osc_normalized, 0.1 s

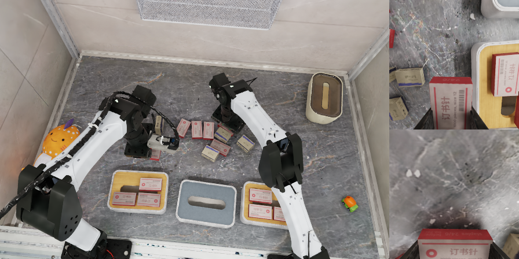R 456 -73 20, 9 -8 -99, -54 -84 2, 67. L 283 185 132, 1 -14 -99, -100 2 -1, 37. Camera -25 29 917, 45 2 -89, 9 -100 2

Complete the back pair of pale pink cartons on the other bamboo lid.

[-0.009, -0.004, 0.108, 0.012, -0.022, 0.022, -0.11, 0.000, 0.000, 0.000, 0.000, 0.000, 0.000, 0.54]
